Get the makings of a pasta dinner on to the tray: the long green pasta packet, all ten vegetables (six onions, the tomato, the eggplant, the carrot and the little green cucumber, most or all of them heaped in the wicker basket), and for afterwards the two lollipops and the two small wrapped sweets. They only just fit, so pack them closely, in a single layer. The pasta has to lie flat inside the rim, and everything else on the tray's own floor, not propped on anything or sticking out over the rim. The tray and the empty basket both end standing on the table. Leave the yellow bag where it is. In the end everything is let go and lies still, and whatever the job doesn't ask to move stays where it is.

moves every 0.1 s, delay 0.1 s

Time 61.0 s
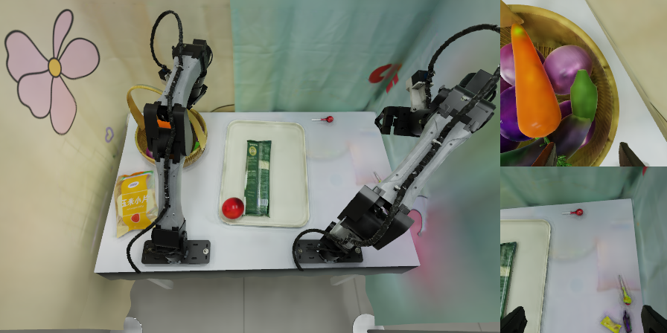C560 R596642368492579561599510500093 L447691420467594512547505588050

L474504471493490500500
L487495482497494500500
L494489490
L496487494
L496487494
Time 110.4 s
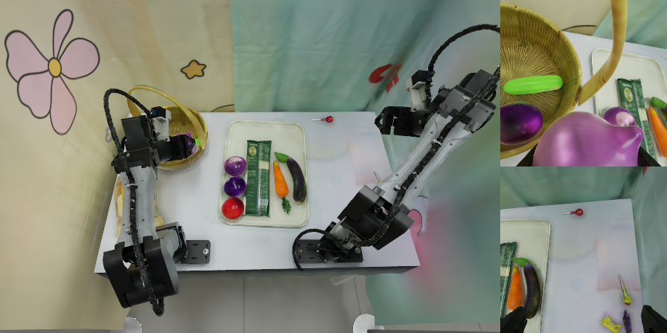C560 R596642368492579561599510500093 L458677373537567565592462487068

L540514495489505519500
L538516517494501519500
L536517535498498518500
L536521552505495517500
L536520564511494516500
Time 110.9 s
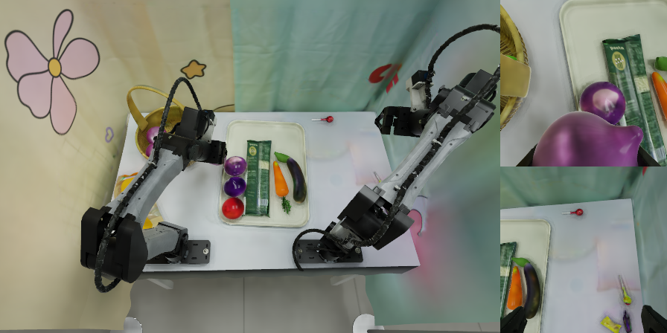C560 R596642368492579561599510500093 L480688373528584546595482475068

L531515565515494512500
L527512564517494509500
L517506548515495505500
L511502535513496503500
L505494522510497501500
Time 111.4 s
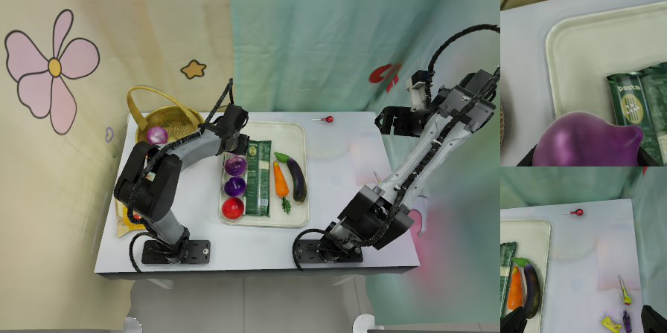C560 R596642368492579561599510500093 L493703391513584553597500477068

L503489515508498500500
L502489510506499500500
L501490507504500500500
L501491505503500500500
L501492504
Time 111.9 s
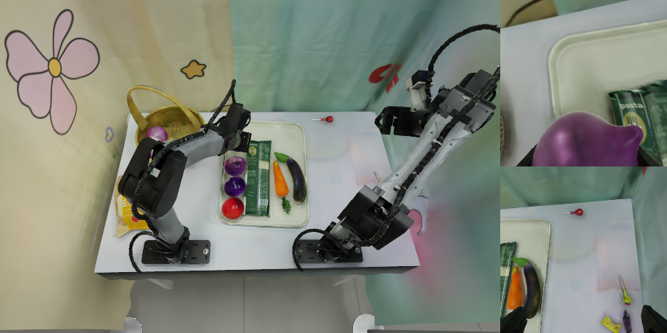C560 R596642368492579561599510500093 L494702395511581558598501479068

L501493504
L500495502
L500496501
L500497500
L500497500
